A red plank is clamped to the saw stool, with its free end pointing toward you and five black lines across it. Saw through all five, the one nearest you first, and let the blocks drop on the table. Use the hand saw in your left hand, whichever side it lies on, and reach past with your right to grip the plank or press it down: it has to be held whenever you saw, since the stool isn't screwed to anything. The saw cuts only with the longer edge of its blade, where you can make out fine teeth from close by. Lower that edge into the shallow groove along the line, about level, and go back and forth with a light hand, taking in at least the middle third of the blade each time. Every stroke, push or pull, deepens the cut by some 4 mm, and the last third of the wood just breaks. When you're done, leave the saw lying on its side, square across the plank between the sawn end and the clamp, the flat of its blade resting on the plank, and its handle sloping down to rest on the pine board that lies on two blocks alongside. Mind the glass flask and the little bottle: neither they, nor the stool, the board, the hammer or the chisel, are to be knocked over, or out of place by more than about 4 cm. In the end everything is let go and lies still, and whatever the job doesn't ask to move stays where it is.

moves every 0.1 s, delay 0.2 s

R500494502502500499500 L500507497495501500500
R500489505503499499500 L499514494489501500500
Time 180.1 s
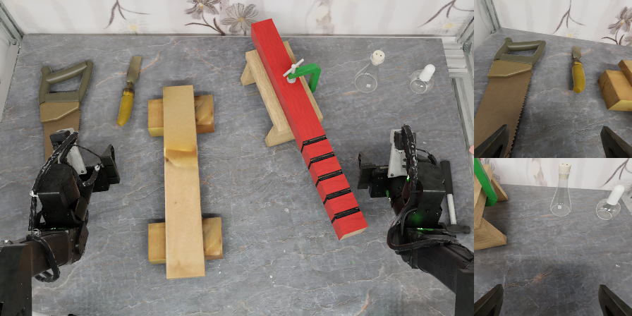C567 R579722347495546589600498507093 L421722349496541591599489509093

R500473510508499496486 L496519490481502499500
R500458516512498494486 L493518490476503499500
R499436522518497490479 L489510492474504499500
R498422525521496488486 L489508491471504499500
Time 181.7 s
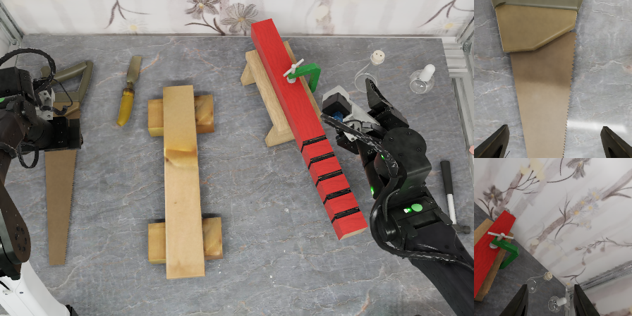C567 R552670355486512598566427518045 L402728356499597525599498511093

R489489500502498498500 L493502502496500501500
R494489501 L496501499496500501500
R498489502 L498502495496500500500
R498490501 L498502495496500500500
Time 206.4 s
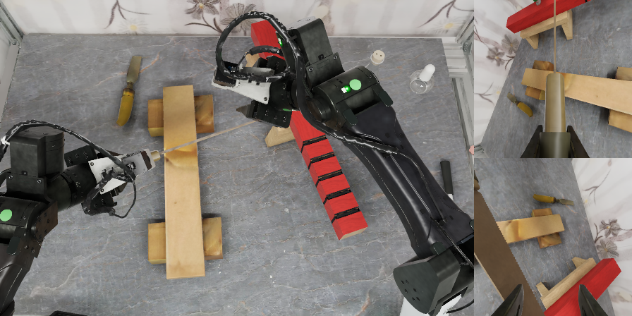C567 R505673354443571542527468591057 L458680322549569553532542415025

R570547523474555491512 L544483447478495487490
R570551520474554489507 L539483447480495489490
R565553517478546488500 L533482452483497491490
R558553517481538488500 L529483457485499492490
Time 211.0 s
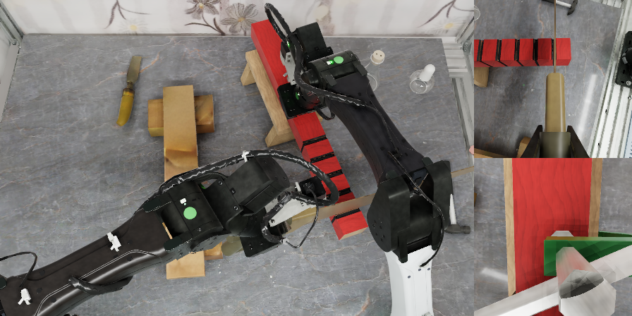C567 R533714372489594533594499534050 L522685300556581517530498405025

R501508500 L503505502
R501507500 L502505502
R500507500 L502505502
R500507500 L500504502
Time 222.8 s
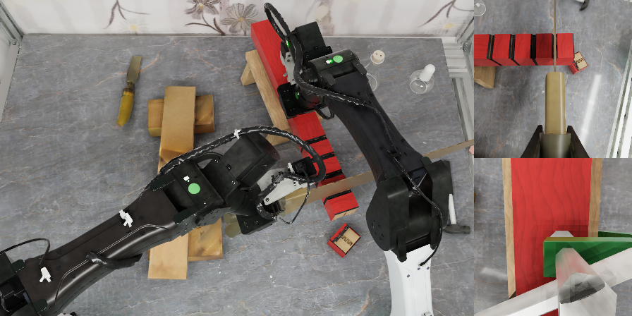C567 R533714372489594533594499534050 L521691311556581517531499405025

R500507500 L500485498499498501490
R500507500 L501489499500498500490
R500507500 L499495499
R500507500 L499498499
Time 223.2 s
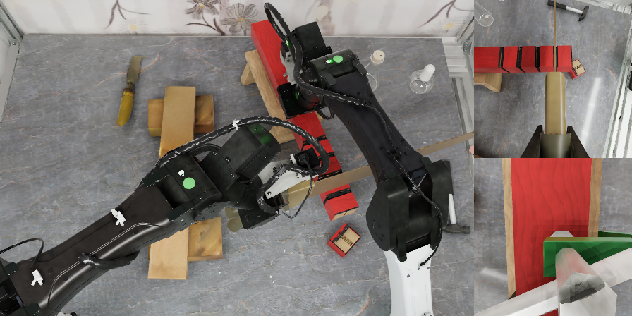C567 R533714372489594533594499534050 L521684311558579518531499405025

R500507500 L499498499
R500507500 L499498499
R500507500 L499498499
R500507500 L499498499
R500507500 L499498499
R501507500 L499498499
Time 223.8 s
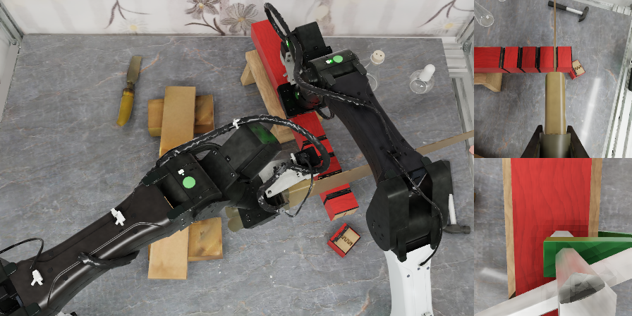C567 R533714372489594533594499534050 L521684311558579518532499405025

R501507500
R500507500
R500507500
R500507500
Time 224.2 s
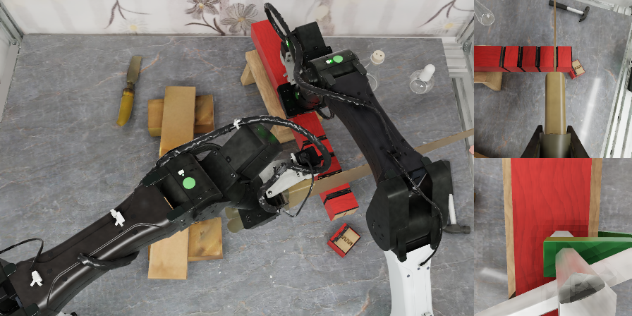C567 R533714372489594533594499534050 L521683311557580519533499405025

R500507500
R500507500
R500507500 L488510493495501511490
R500507500 L476522486491501522490
R500507500 L481522489491501523490
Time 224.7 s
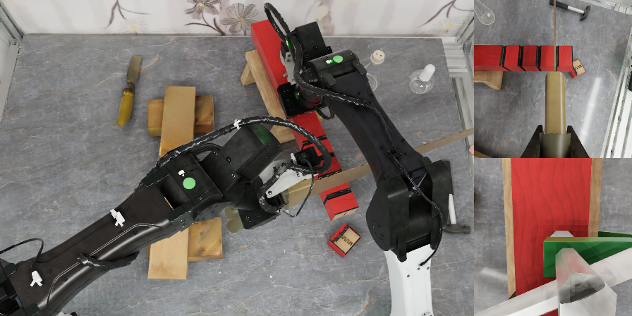C567 R533714372489594533594499534050 L521683311556580519533499406025

R500507500 L488523493492501520490
R501507500 L497522499496501511490
R501507500 L504518503500501503490
R500507500 L482519492497502507490
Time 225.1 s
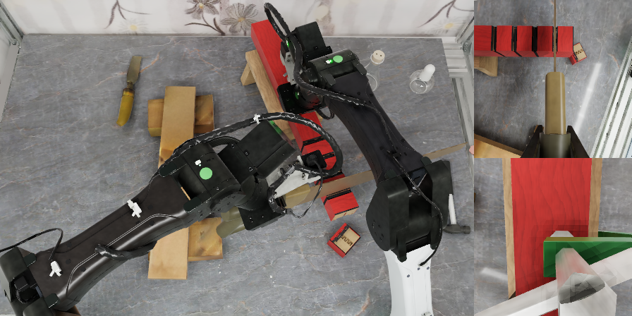C567 R533714372489594533594499534050 L519686310544589514533498406025

R500507500 L461523481493503513490
R500507500 L430518466490503517490
R500507500 L406510455489504519490
R500507500 L390505449487504519490
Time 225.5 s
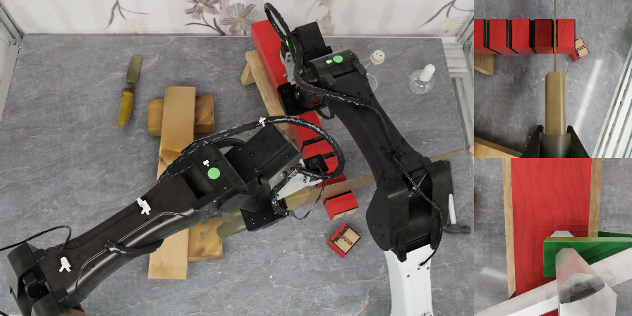C567 R533714372489594533594499534050 L518690309542590513532499405025

R500507500 L389503447487504518490
R500507500 L416505458489503512490
R500507500 L444506470492502507490
R501507500 L485510490495500502490
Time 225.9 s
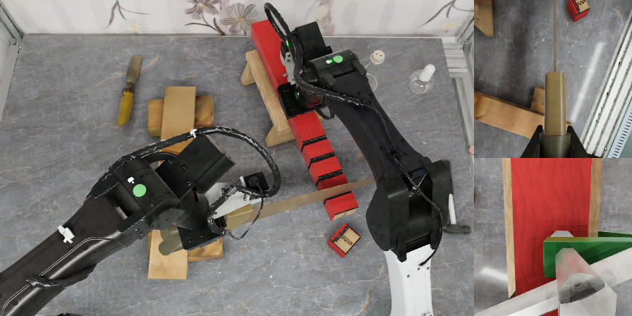C567 R533714372489594533594499534050 L491686300534594510532499405025

R501507500 L515513505498497498490
R500507500 L546518518499497496490
R500507500 L569522527500496495490
R500507500 L579522531501497495490
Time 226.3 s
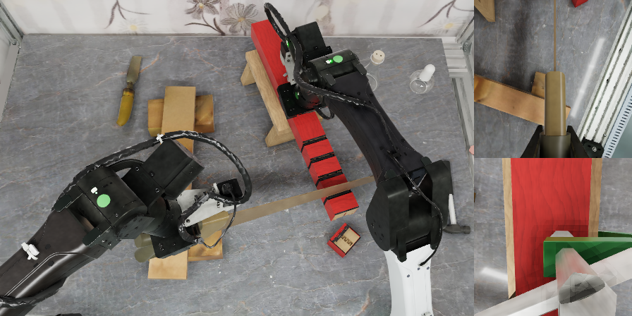C567 R533714372489594533594499534050 L486685298533594511533499406025

R500507500 L579520531502498495490
R500507500 L554517520500499498490
R500507500 L532517511498500502490
R500507500 L485515491495501509490
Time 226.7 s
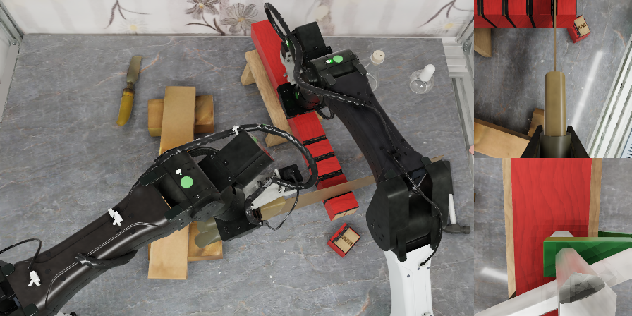C567 R533714372489594533594499534050 L512691307539591512532498405025

R500507500 L450514475492502514490
R500507500 L409509457489504517490
R501507500 L378502441486505519490
R501507500 L387496447488504514490
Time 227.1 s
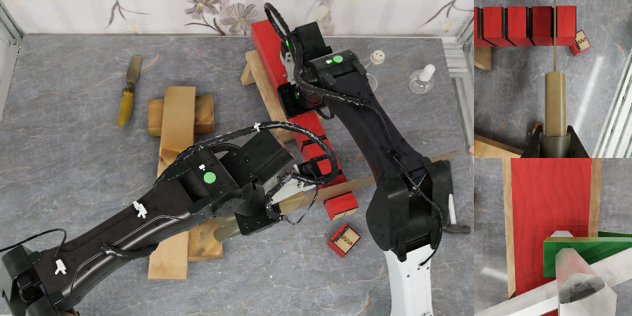C567 R533714372489594533594499534050 L514692308539591512532499405025

R501507500 L412495457491502509490
R500507500 L469503482495500502490
R500507500 L512510504499498497490
R500507500 L548518520500497495490
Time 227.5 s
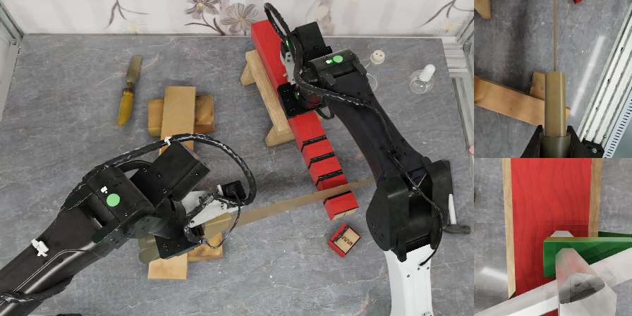C567 R533714372489594533594499534050 L484687297532594510533499406025

R500507500 L570521529501497494490
R500507500 L580521532501497494490
R500507500 L580517532502498493490
R500507500 L556515521501499497490
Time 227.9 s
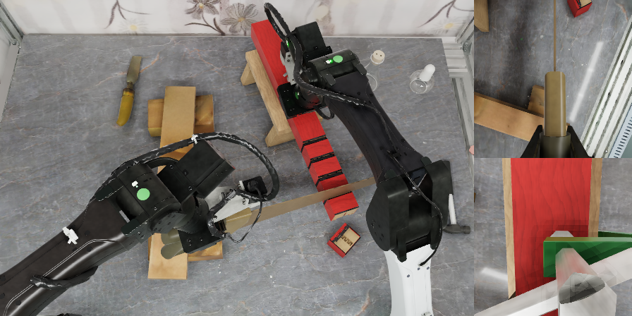C567 R533714372489594533594499534050 L498691302535593510533498406025

R500507500 L534515511499500502490
R500507500 L487513491495501508490
R500507500 L451512476492502514490
R500507500 L409507457489504517490
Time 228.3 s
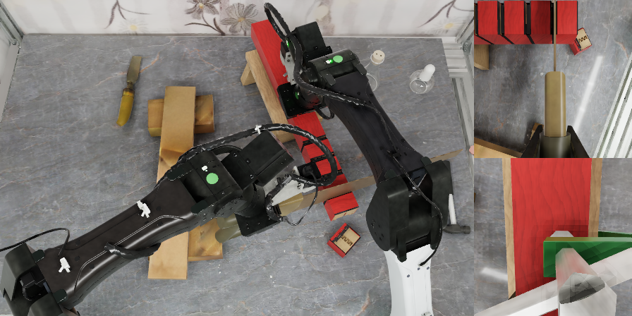C567 R533714372489594533594499534050 L518695309540591512532498405025

R501507500 L378500441487505519490
R501507500 L387494447489504513490
R500507500 L413493458492502507490
R500507500 L480502489497499499490
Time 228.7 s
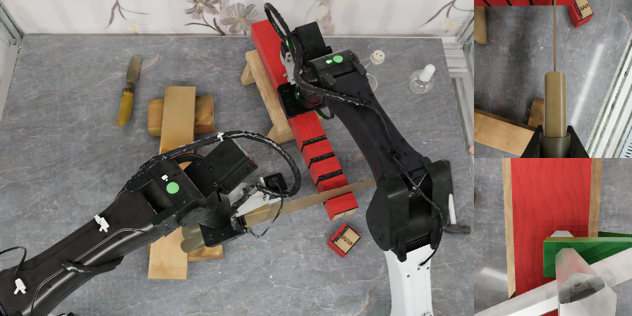C567 R533714372489594533594499534050 L497693302533594510532498405025

R500507500 L532511514501496494490
R500507500 L576521532501496492490
R500507500 L603524542503496491490
R500507500 L589521535502498494490
